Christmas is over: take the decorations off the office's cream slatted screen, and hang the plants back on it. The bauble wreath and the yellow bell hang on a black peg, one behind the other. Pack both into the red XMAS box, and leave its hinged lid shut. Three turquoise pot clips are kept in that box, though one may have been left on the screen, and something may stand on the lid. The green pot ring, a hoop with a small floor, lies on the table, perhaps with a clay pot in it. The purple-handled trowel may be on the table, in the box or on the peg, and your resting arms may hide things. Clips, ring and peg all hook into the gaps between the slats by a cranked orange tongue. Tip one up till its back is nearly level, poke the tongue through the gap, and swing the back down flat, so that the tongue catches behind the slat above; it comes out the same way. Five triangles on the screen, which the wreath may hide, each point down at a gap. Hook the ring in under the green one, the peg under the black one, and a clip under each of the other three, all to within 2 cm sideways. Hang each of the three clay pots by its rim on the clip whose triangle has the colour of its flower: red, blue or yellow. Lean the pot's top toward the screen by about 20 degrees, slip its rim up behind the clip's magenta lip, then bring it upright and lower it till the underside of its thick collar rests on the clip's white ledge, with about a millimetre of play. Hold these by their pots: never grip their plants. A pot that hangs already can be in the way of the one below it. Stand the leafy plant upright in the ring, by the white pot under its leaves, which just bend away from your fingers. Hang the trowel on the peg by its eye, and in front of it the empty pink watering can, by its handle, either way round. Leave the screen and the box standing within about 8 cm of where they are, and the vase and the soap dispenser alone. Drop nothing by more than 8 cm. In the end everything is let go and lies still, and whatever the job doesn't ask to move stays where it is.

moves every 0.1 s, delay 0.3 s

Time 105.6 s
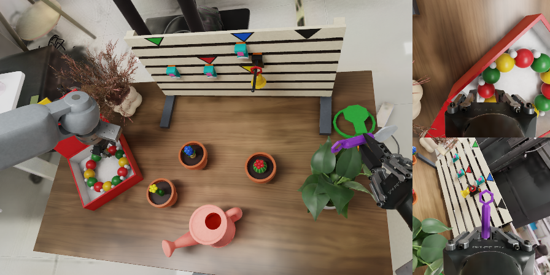C562 R537640303470526592540416537016e575578155 L368710338474596507472500404038e333587280

hold
L504482498
L509464497
L519459501501500495500
L523464502502499491500
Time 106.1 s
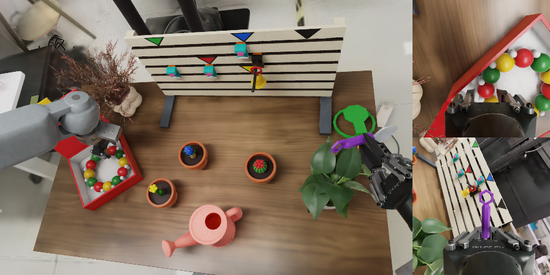C562 R537640303470526592540416537016e575578155 L367709337474596507472500404042e333586280

L526476503504497487500
L531485506505497483500
L533492506505497483500
L535493506505496484500
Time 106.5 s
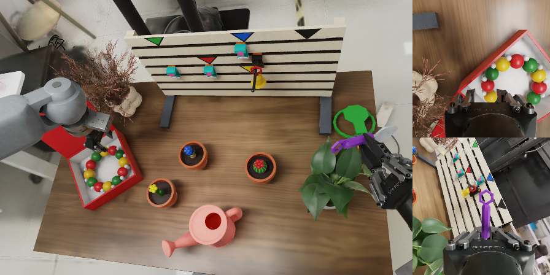C562 R537640303470526592540416537016e575578155 L374694338483598509475504403042e329582276

L523496502503498491500
L522496502503497491500
L531494505504496487500
L523495503503497491500
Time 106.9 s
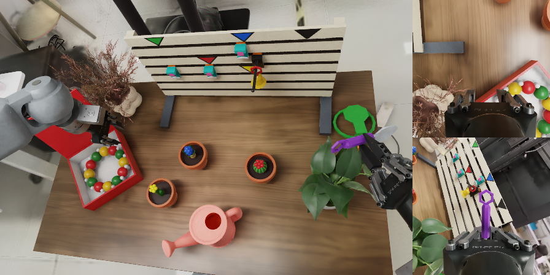C562 R537640303470526592540416537016e575578155 L387690341504599516482517403042e325584270

L524495503504497491500
L532494504505496487500
L526496501503497490500
L526496502503497491505
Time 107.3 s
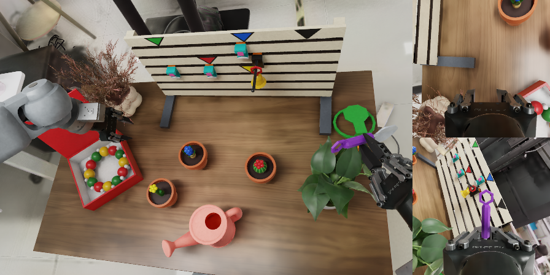C562 R537640303470526592540416537016e575578155 L396688343515596521489523403042e323585268

L533493504504495488505
L527495501503497490500
L527494501503497490500
L532492504504495488500
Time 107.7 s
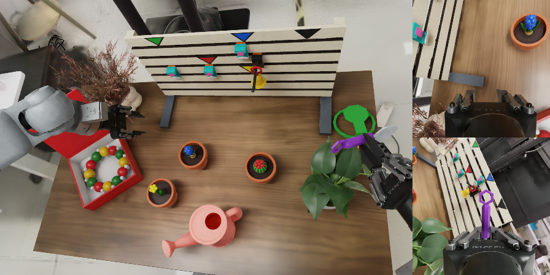C562 R537640303470526592540416537016e575578155 L407686346528591529499531405043e322588266

L529494501503496491500
L530494500503496491500
L535492503504495488500
L530494500503496490500
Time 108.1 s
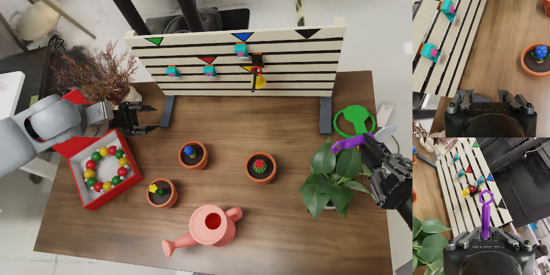C562 R537640303470526592540416537016e575578155 L420683349541583538513536408047e322591266

L530493499503495491500
L535491501504494489500
L531494498503496490500
L529494498503495490505
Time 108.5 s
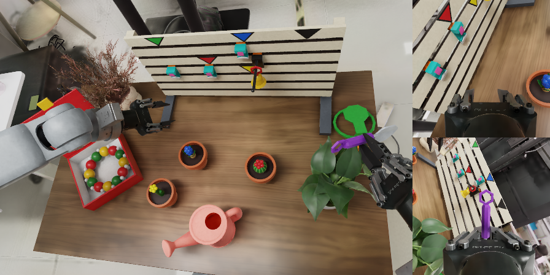C562 R537640303470526592540416537016e575578155 L432680351549574546525538411047e324595267

L534492500503493488505e510511510
L531495495502496490500e510508510
L528497495502496491500
L532495497503492489500
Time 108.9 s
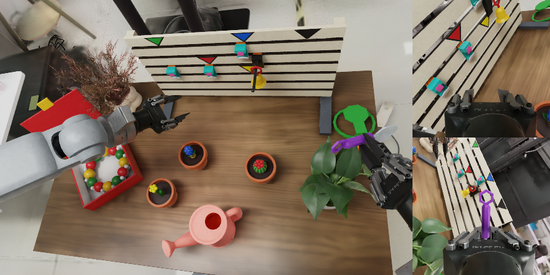C562 R537640303470526592540416537016e575578155 L444676353555563555540539417049e326600270

L528496494502495491500
L527496493502495490500
L530493498503491488500
L526498493500495492500
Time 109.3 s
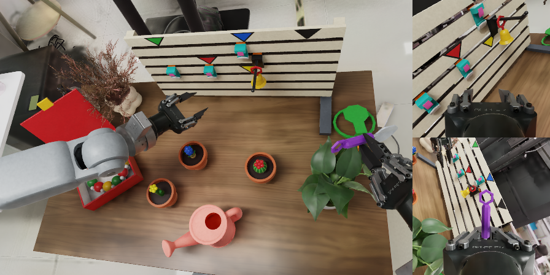C562 R537640303470526592540416537016e575578155 L456674353558552563552536423051e331606274

L524496494501494491500
L527491498503490488500
L536495489501490486500
L530493494501489487500
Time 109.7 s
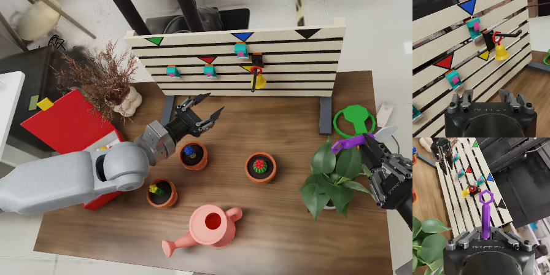C562 R537640303470526592540416537016e575578155 L466671352557541571565530430051e338614277

L519497495500494492500
L515497496500494493500e518522497
L513495499501492492500e521524496
L519497493500494492500
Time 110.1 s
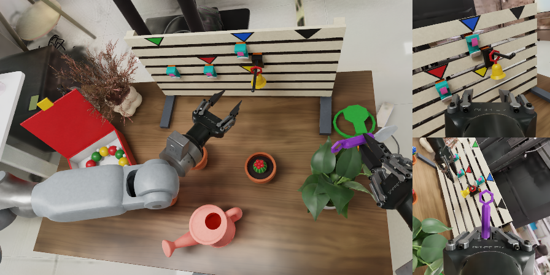C562 R537640303470526592540416537016e575578155 L478668350553530580578519441051e349627279

L510499498500495495500
L509498499500496496500
L507498499500496496500
L508497498500496496500
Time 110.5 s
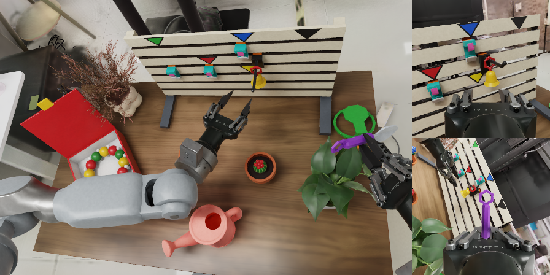C562 R537640303470526592540416537016e575578155 L483666349548524585585512449051e357634278

L506498498500496497500
L506498499500497497500
L506499499499497497500
L505499499500497497500
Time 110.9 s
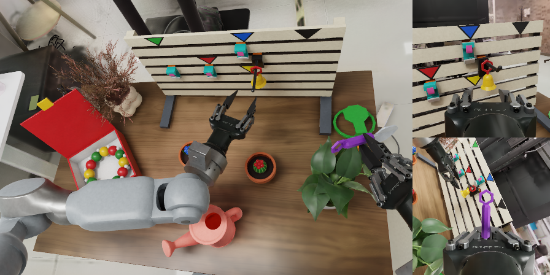C562 R537640303470526592540416537016e575578155 L486665349544521588589507454051e362638278

L505499498500498497500
L502501499
hold
hold
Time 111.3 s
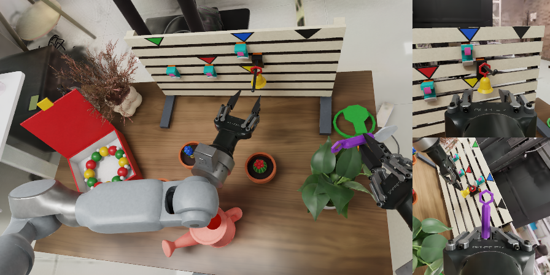C562 R537640303470526592540416537016e575578155 L488664349541519589591503458051e366641278

hold
L504502509
L508504518500501499500
L509503522501501498500
L506502521
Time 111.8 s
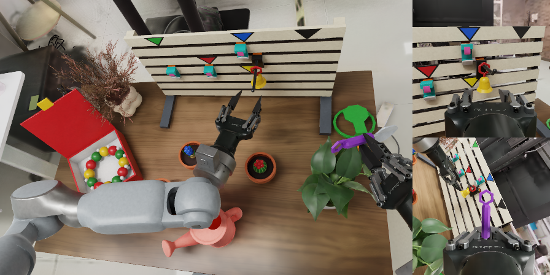C562 R537640303470526592540416537016e575578155 L489665349540519589591502458051e367642278

L506503516
L503500509
L503500507500501499500
L504500508
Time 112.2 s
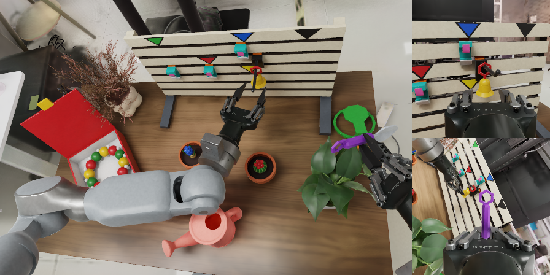C562 R537640303470526592540416537016e575578155 L492666356542518589591501458051e370641279

L502500509
L503499507
L503500506
L503499507501500499500
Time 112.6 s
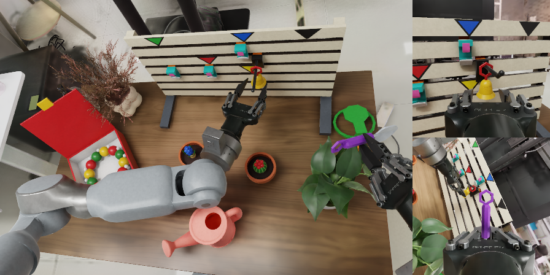C562 R537640303470526592540416537016e575578155 L493667359542518589590500457051e371641280

L503499506
L503499504
L502498503500501499460
L502498502500501499460
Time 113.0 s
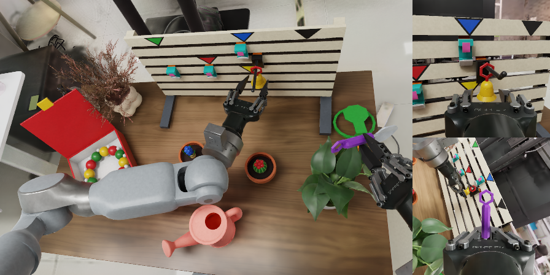C562 R537640303470526592540416537016e575578155 L494668361542517589590500457051e372641280

L500498502500500500460
L500498501500500500474
L500498501500500500474
L500499501501500500474
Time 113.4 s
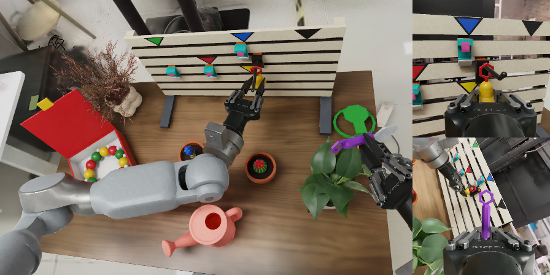C562 R537640303470526592540416537016e575578155 L495668362543517589590499457028e372641281

hold
hold
hold
hold
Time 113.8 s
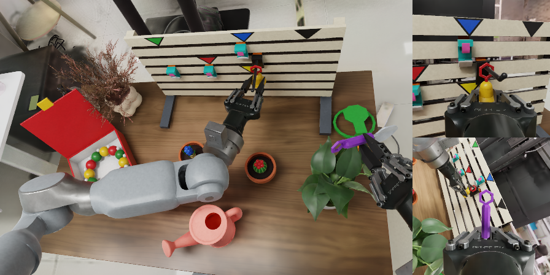C562 R537640303470526592540416537016e575578155 L494667362543517589590499457028e372641281

L499498492
L497495483
L497497475
L497500472
L497500472
L496498473
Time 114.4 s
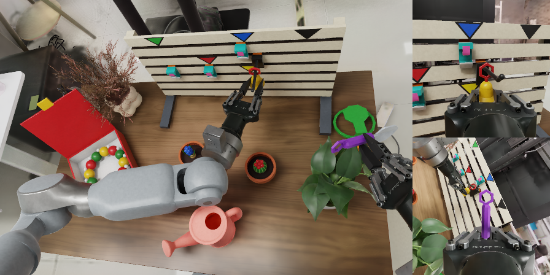C562 R537640303470526592540416537016e575578155 L494666360542516589590500457028e371641280

L497495473
L497492474
L493494473497500500490
L488497473495499499490e490509485
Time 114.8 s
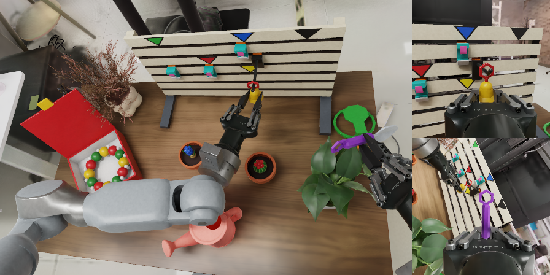C562 R537640303470526592540416537016e575578155 L492665349542516589590500457028e369643277

L478501482490496498490e485509482
L468502492486493496490
L477497499491495497490
L478499498492496498490
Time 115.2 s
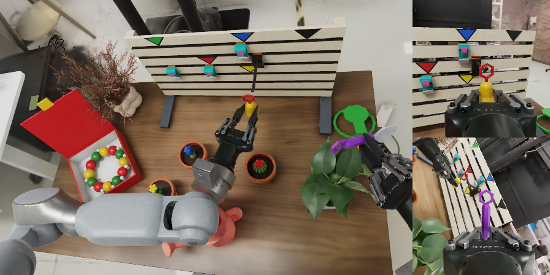C562 R537640303470526592540416537016e575578155 L488664339541521589591497459028e365644274

L470502499489494498490
L471500501491494498490e485503485
L473499500491495497490e485503484
L467504499488494497490
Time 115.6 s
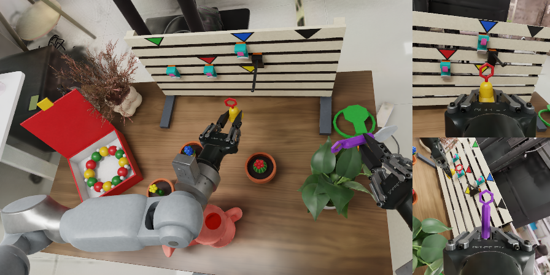C562 R537640303470526592540416537016e575578155 L476665338534534588594488468028e359645270

L467499502491493498490
L469499500491494497490
L467503499489494497490
L465500501491493498490e482494487
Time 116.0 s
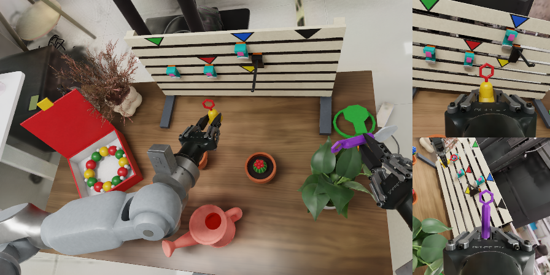C562 R537640303470526592540416537016e575578155 L463666339528546584596480479028e352644265

L467501500491494498490e482494487
L465504498490494497490
L464502501491493498490
L465505498490493498490
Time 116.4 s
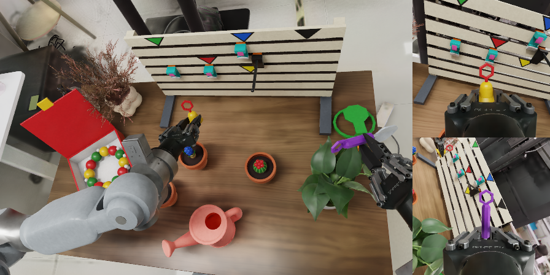C562 R537640303470526592540416537016e575578155 L450667339523557579596475491028e345640261

L465506497490494498490
L464507497491494498490
L466507497491494497490
L466510495490494498490
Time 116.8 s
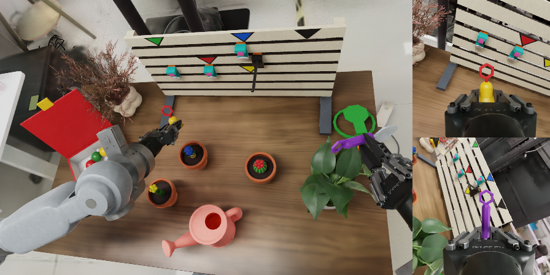C562 R537640303470526592540416537016e575578155 L436670338518568571596471504027e337635257

L465510496490493498490e478472491
L478506498494496499490e485479496
L477505500495496499490
L473510494492495498490
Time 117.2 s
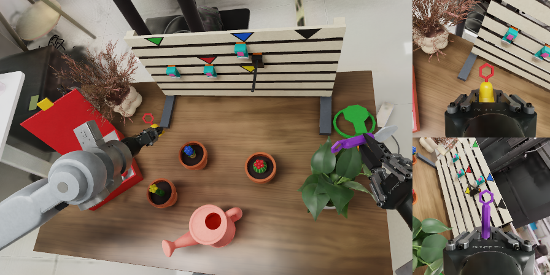C562 R537640303470526592540416537016e575578155 L422674335515577562594469517027e328627252

L462512496491493499490
L478508498494496499490
L477507498494496499490e488478492
L472511493491495497490e485471489
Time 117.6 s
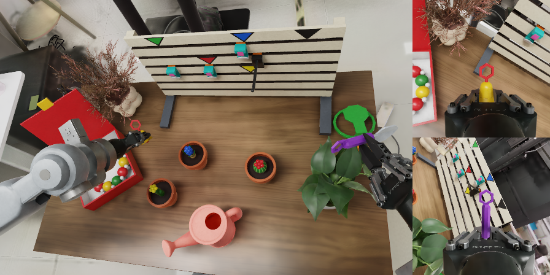C562 R537640303470526592540416537016e575578155 L411677333513583554591469526027e321617248

L461511496491494498490
L476507497495496499490
L476507497495496499490
L473510492491495497490
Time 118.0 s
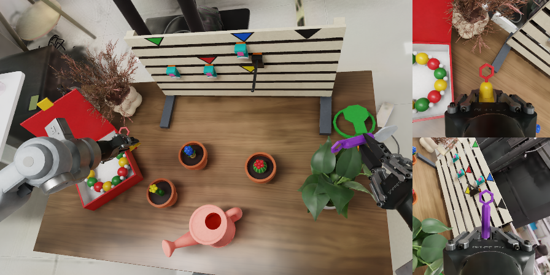C562 R537640303470526592540416537016e575578155 L401681330513588545588469536027e316608244

L461511494490493498490
L477507497495496499490
L476508496495496499490
L473510491491495496490
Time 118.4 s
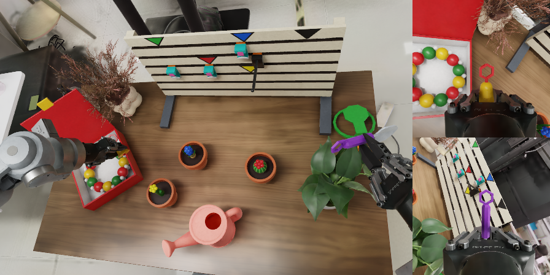C562 R537640303470526592540416537016e575578155 L390684327514592536584470545027e313599240

L461511492490493497490
L462512492491492496490
L463513490490492495490
L471512492492494497490
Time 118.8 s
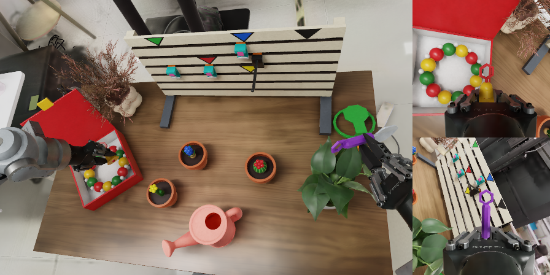C562 R537640303470526592540416537016e575578155 L382687324515595528581471552027e311592237

L484517498496497499490
L496524498
L500526497
L499521498
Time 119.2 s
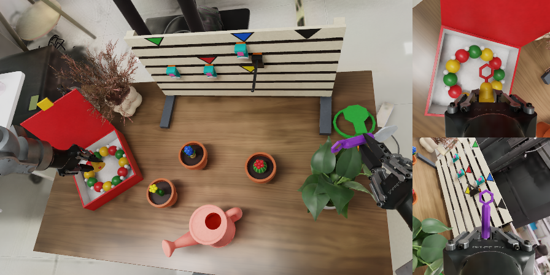C562 R537640303470526592540416537016e575578155 L368692321519596518573474563027e310585235

L499517499
L499511499
L499509499
L499509500
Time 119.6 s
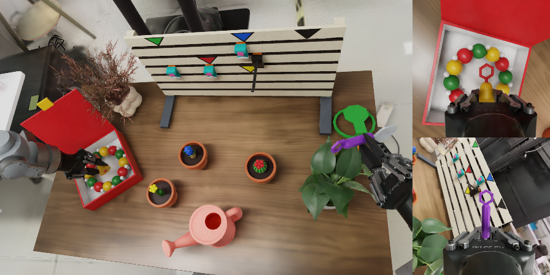C562 R537640303470526592540416537016e575578155 L368700321520597517573474563027e311589236

L499510498
L500508498
L499508499
L500508499
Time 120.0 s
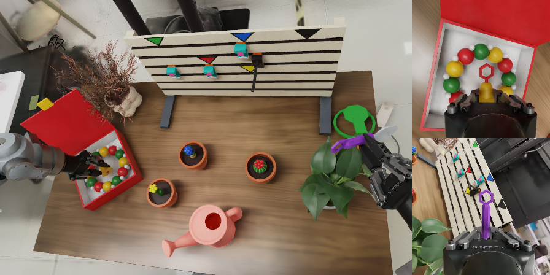C562 R537640303470526592540416537016e575578155 L368704321520597517573474563027e311592237

L499508498
L500506498
L499504498
L500502499
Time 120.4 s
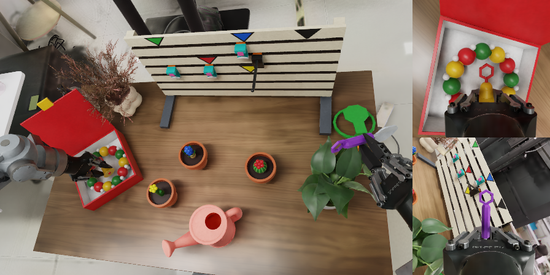C562 R537640303470526592540416537016e575578155 L368706321520597517573474563027e311593237

L499502499
L499502499
L499502499
hold
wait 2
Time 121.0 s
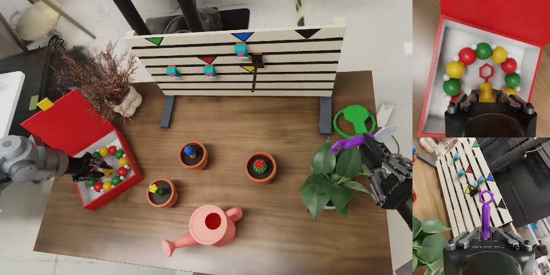C562 R537640303470526592540416537016e575578155 L368707321520597517573474563027e311594237

hold
L500500500500500500520
L500500500500500500520
L500500500500500500518
L500500500500500500506
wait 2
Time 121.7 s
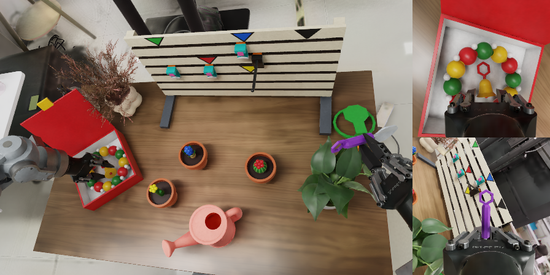C562 R537640303470526592540416537016e575578155 L368708321520597517573474563043e311594237

hold
L496482497
L493463493
L492459497504505502500
L497468500507511502500
L500482501508514502500
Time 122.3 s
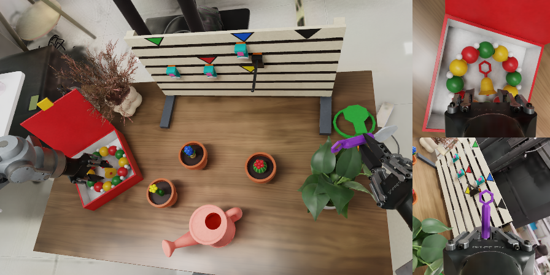C562 R537640303470526592540416537016e575578155 L366703319520597516572475564046e311590236

L499492503509515503500
L500497501508516503500
L499496502508516503500
L499495504509516503500
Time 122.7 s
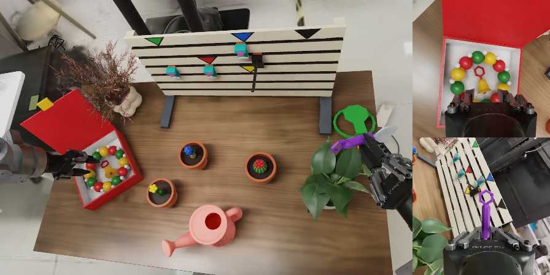C562 R537640303470526592540416537016e575578155 L364692320519596523581472552046e310577233

L498494503508516503500
L498494503507516503500
L497493504508516503500
L497493504508516503500
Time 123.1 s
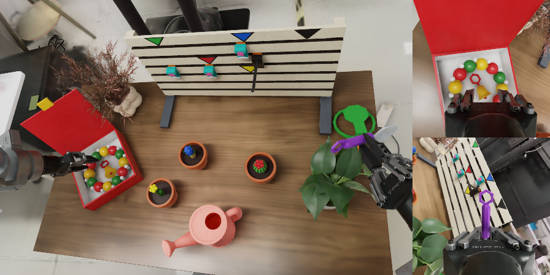C562 R537640303470526592540416537016e575578155 L363690323521593531593471524046e311570231

L496493505508516504500
L496492505507516504505
L495492505507515504505
L494491506507515504500e504485502
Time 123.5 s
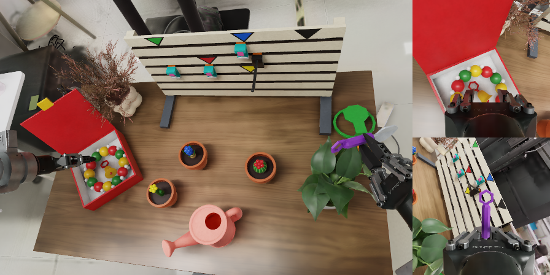C562 R537640303470526592540416537016e575578155 L363688324525590536596473500046e311566230

L495491505507516504500e504484503
L495489507507516505500
L495490506507516505500
L495489507507516505500
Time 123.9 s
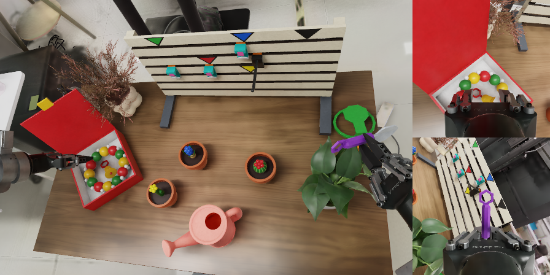C562 R537640303470526592540416537016e575578155 L362684326529587539594481471051e312561230

L494489507507516505500
L495488508507516505500
L494488508506516506500
L495488508506516506500
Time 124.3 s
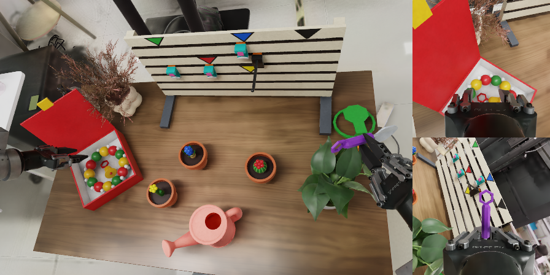C562 R537640303470526592540416537016e575578155 L360680328533586540585492448051e313558231

L495487509506516506500
L495487508506516506500
L495486510506516507500
L495487510505516507505
